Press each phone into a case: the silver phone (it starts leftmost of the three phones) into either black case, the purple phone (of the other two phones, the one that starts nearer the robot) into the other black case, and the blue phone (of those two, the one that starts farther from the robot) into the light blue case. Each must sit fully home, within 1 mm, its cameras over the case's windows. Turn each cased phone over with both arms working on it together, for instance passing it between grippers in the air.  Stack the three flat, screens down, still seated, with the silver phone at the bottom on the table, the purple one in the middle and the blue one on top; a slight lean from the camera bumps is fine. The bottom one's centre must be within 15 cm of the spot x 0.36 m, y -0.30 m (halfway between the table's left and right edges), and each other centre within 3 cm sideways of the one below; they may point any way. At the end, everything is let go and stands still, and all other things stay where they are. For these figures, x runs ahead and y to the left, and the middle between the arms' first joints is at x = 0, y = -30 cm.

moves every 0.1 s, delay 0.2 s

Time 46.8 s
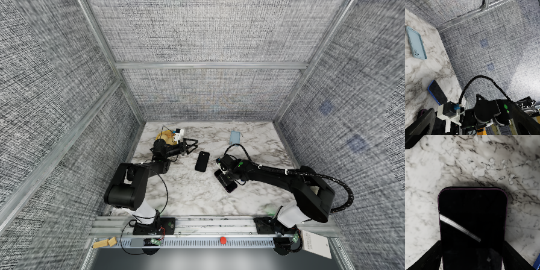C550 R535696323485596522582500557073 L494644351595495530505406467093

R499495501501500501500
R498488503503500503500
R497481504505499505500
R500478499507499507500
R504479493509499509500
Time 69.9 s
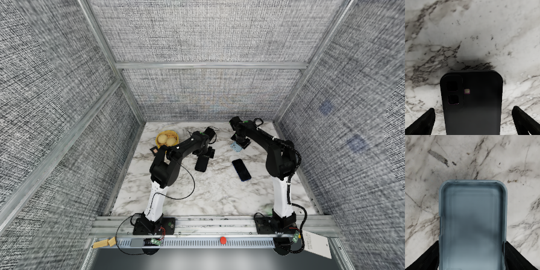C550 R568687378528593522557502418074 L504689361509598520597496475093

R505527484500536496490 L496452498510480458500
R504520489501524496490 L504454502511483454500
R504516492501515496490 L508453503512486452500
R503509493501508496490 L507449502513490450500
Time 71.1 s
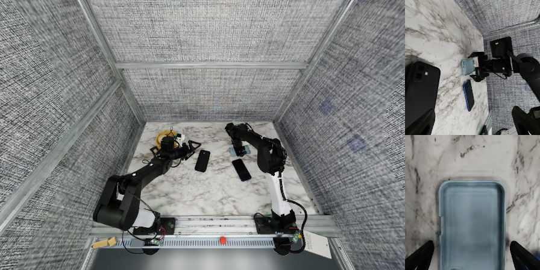C550 R568698374537593508517502402093 L493654354586520547528405488093

R502492495 L503469488517518483500
R500480493499496500500 L502474488515514489500
R499470491500493500500 L501479489513511493500
R497465487501480501500 L500484491511507496500
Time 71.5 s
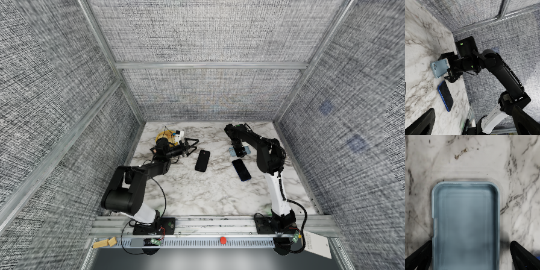C550 R569698372539592506518498402093 L494648353594500535509404475093

R496459483503469501500 L499490494508504498500
R494460483505460502500 L499493497506503499500
R491464488506456503500 L498496498505502499500
R489472490507454503500 L498496499504501499500
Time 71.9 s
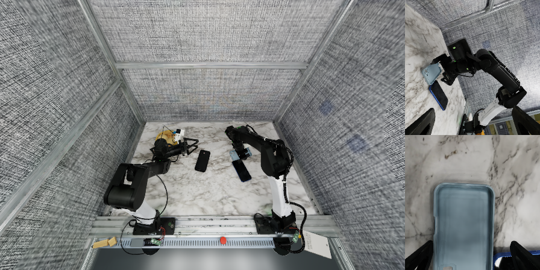C550 R570692363539592510538494408093 L495645352595496531506405471093

R487477491506453503500 L498497500503500499500
R485481490506453504500 L499497500
R482481490506452506500
R479484490506452507500
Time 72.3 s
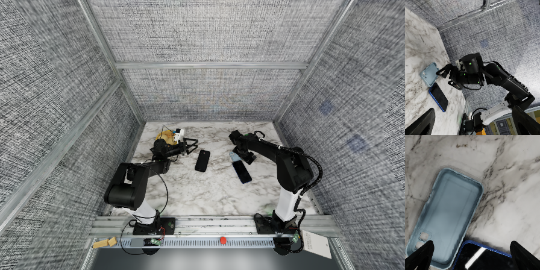C550 R571688353532592523572492432093 L494644351595494530505406467093

R478486490506451507500 L500502501
R477488492506451507500 L500502501
R476490493506450508500
R477490497506452508500
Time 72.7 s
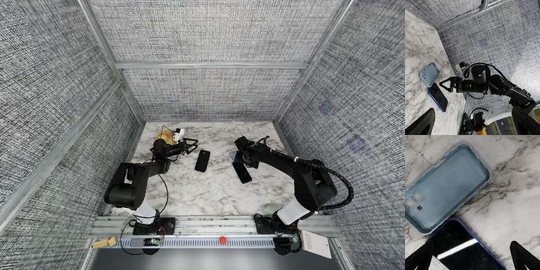C550 R570688345519593532594492468093 L494644351596494529504406467093

R477491500507454508500
R480490505507460508500
R481491507507465508500
R482490510508473508500
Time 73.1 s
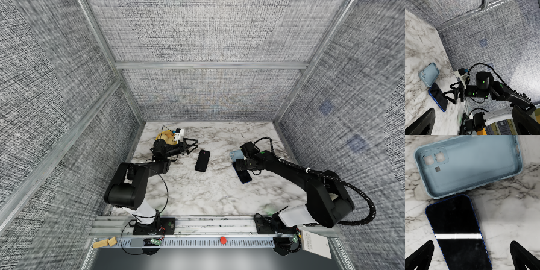C550 R568689339503594534599494508093 L494644351596494529504406467093

R483490510508480508500
R484488511508487509500
R486485513508491509500
R487484513508494509500
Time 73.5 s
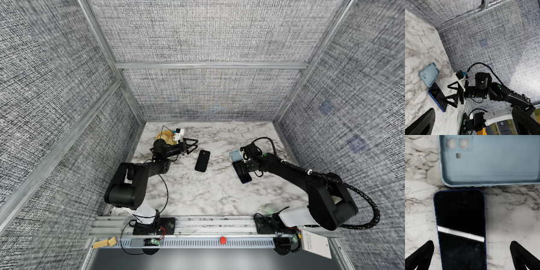C550 R566691338496594533596495527093 L494644351596494529504406467093

R488484512508495508500
R488484512508496508500
R490487511506497507500
R493492507504498505500
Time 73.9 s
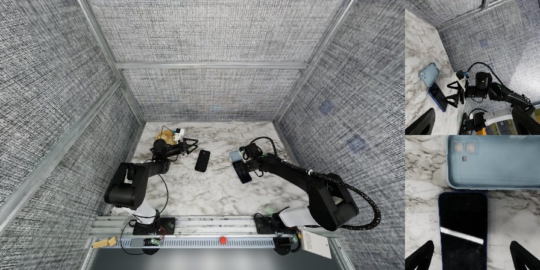C550 R565689340491592537595497530093 L494644351596494529505406467093

R496497504502499503500
R498498502
hold
hold
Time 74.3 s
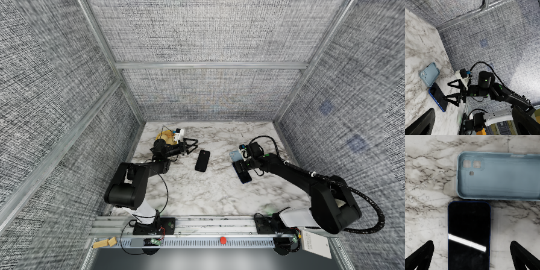C550 R563688342487591539595500532093 L494644351595495529505406467093

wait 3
R500503498499501499500
R499505496
R499515493495501497500
R498524490492501496500
R499529490490501495500
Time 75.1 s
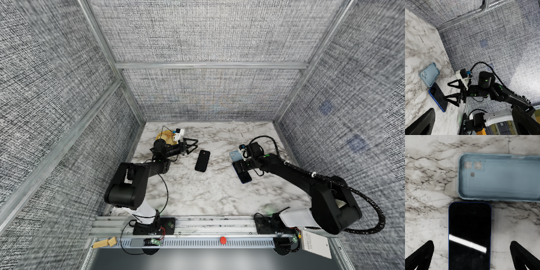C550 R563689341487592538595500532093 L494644351595495529505406467093

R501532489489501494500
R503525491492502495500
R503519493494502496500
R502512495496501497500
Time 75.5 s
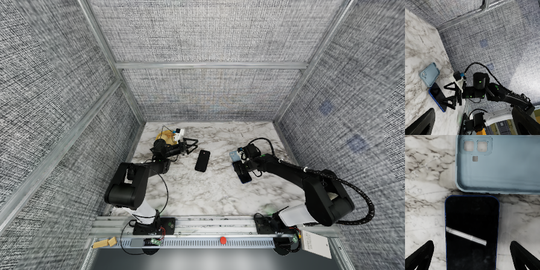C550 R563695339490595530595500532093 L494644351595495529505406467093

R501509497497501497500
R501508497498501497500
R501507497498501497500
R501507497498501497500
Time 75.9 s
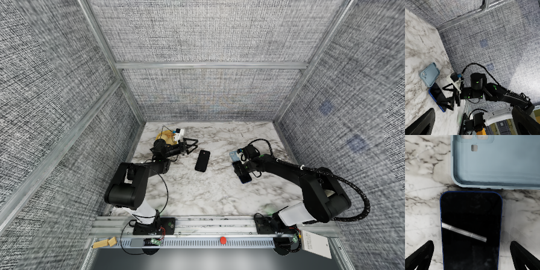C550 R564696338490595529595500531093 L494644351595495530505406467093

R501508496497501497500
R501507497498501498500
R501504498
hold
hold
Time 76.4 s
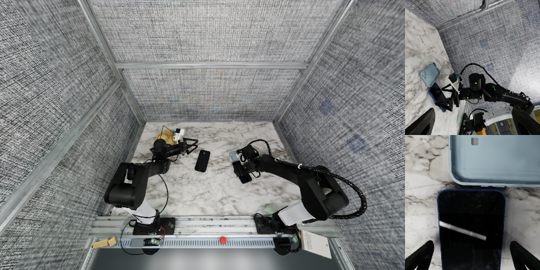C550 R564698338492596528595499531093 L494644351595495530505406467093

hold
R500500499499500500460
R500500499499499500460
R500500499499500500476
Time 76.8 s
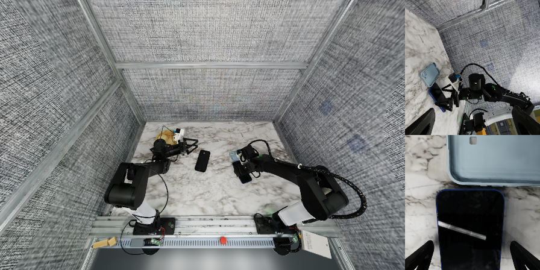C550 R564698338493596528595499530073 L494644351595495530505406468093

R500500499499499500481
R500500499499499500481
R500500499499499500481
R500495500
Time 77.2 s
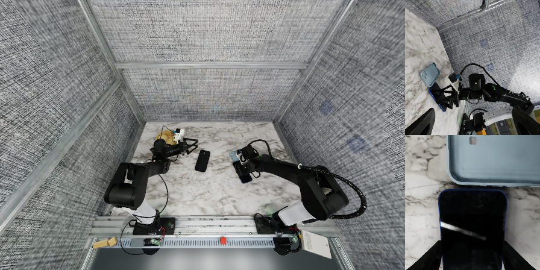C550 R564698337493596527595498530071 L494644351595495530505406468093

R500490500
R501478503498494499490
R501468507498488498490
R502458517498476497490
R505455523497466496490
R508460526495459496490
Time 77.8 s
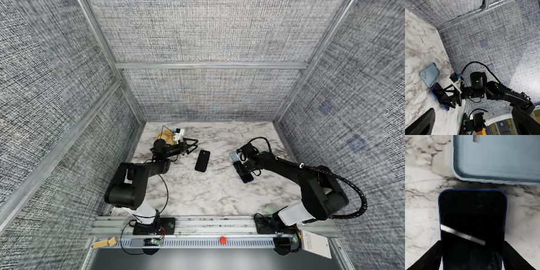C550 R564692339494597523592497539071 L494644351595495530505406468093

R510467524493454496490
R511475523492451498490
R511478524493449500490
R510483525494449502490
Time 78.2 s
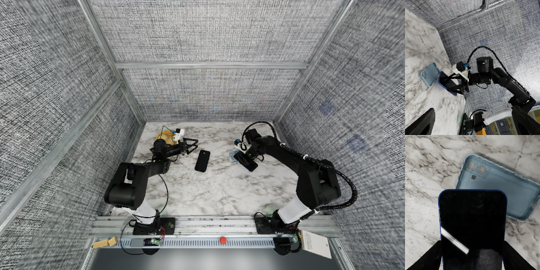C550 R568681350491598516571495570071 L494644351595495530505406468093

R509486525495448504490
R508494522496448506490
R508499520497449509490
R505508513498451510490
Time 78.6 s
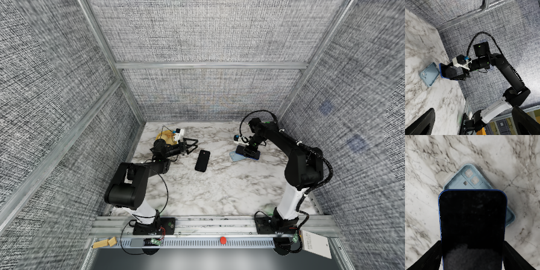C550 R572679363485599506533499594071 L494644351595495530505406468093

R503513509499454512490
R499517502500460512490
R497517500501466512490
R496512498501477509490
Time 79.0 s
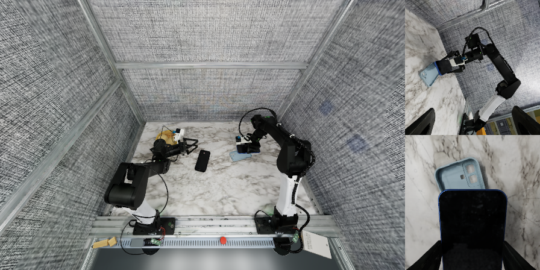C550 R575687369478597495487502599071 L494644351595495530505406468093

R495508499502486508490
R495501500502493506490
R496498499501497505490
R497497497499499505490
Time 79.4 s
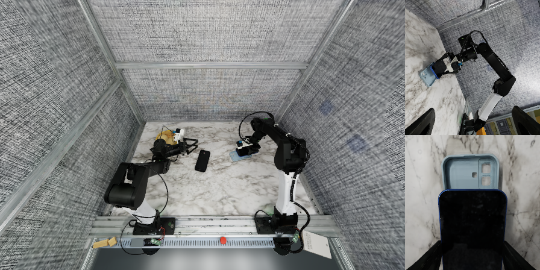C550 R575690369475597493472500596071 L494644351595495530505406468093

R497497496499499505490
R497497495498499505490
R497497495498500504490
R498497495498500503490
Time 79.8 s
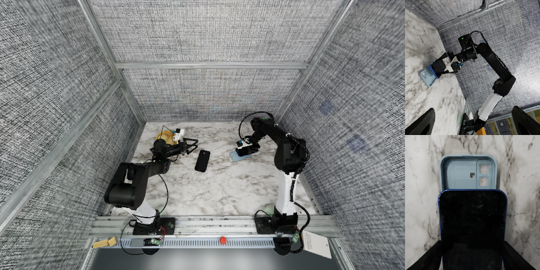C550 R575690370474596493471499596071 L494644351595495530505406468093

R499498495
R499498496
R500499497
R500499498
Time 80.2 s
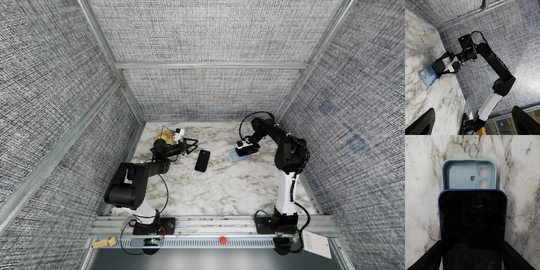C550 R574690369471596492471499596071 L494644351595495530505406468093

hold
hold
hold
R495501499
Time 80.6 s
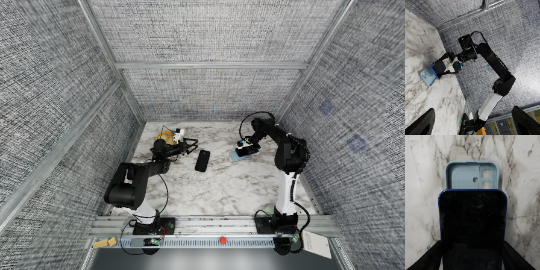C550 R574690368471595491471500596071 L494644351595495530505406468093

R491502498502500500490
R480505495
R472505496504500500490
R470499501507500500490
R475494506509500501490
R486491508508501501490
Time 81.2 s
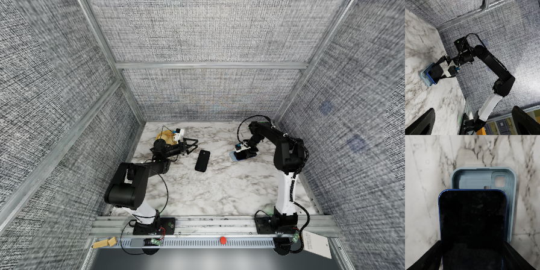C550 R569695364472595487470504595071 L494644351595495530505406468093

R493491509507502501490
R495490509506501501490
R496490509506501501490
R496490509506501501490
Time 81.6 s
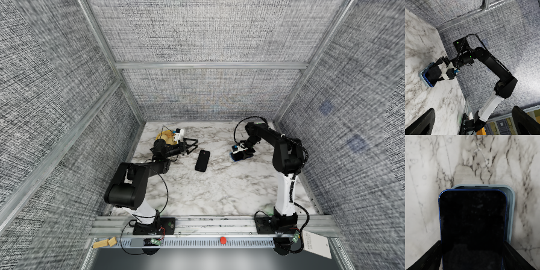C550 R567696364472595489470502595071 L494644351595495530505406468093

R496490509506501501490
R496491508505501501490
R497492505504500500490
R497495502
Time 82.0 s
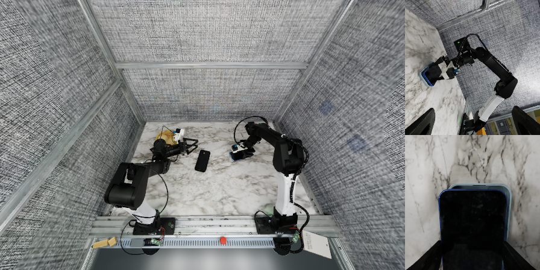C550 R566694366471596493471498596071 L494644351595495530505406468093

R498498499
hold
hold
hold
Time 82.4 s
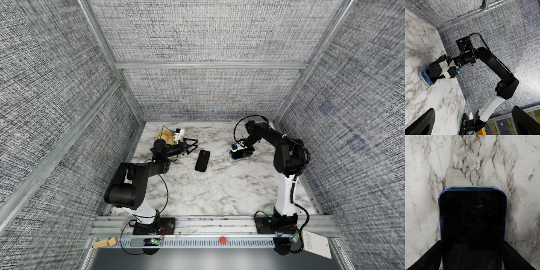C550 R565693366471596495471496595071 L494644351595495530505406468093

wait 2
R501503499499500500490
R501505499498501500490
R501508498497501500490
R501511498496500499490
R501513497496500499490
R501514497495500499490
R501515496495500499490
R501515497495500499490
R502514497495500499519
R501513497496500499519
R501510498497500499515
R501506499498500500500
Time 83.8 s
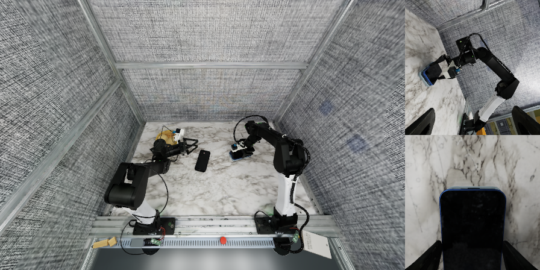C550 R565693366471596494471497596088 L494644351595495530505406468093

R501497501500500500500
R501488503503500500500
R509484508506500500500
R518483513508500499500
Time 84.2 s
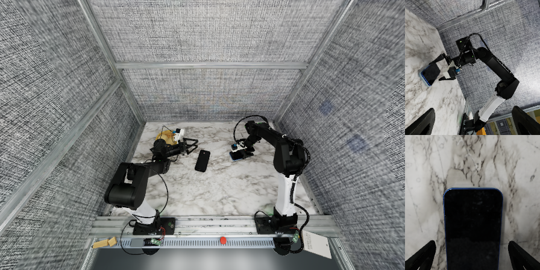C550 R565693366471596495471496596088 L494644351595495530505406468093

R517489511506500499460
R514497509504500499460
R509503506502499499476
R505506505
